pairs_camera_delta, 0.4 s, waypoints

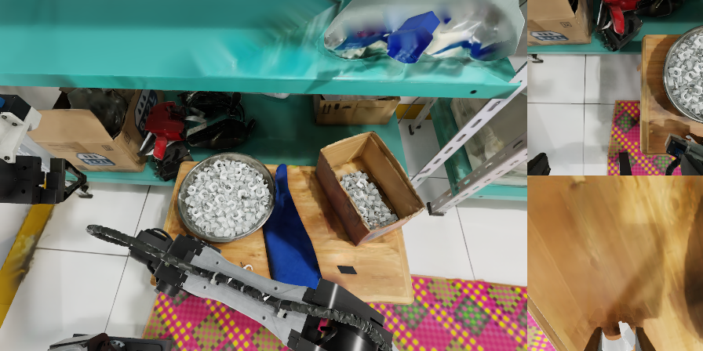R -142 213 646, -6 30 95, 42 -86 29, 24. L -347 5 451, 7 1 100, 100 4 -7, 93. Camera 686, -3 -46 -89

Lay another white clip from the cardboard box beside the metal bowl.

R: position x=-4 y=+0 z=+0 rotation rx=+0.5 ry=-0.6 rz=-0.8 grip=-12 | L: position x=+0 y=+0 z=+0 grip=+1
